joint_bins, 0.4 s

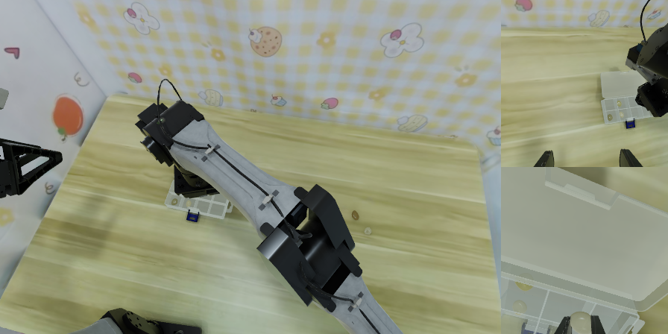R joints 53 149 140 -83 0 38, 299 158 39, -2 -2 -100, 25 -97 1, 15. L joints 52 85 85 -81 43 57, 260 371 253, 62 -33 -72, -25 -94 22, 49. Camera 101 11 615, 41 10 -91, 11 -99 -6

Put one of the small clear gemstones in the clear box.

128 133 135 124 128 128 0 128 128 128 128 128 128 134
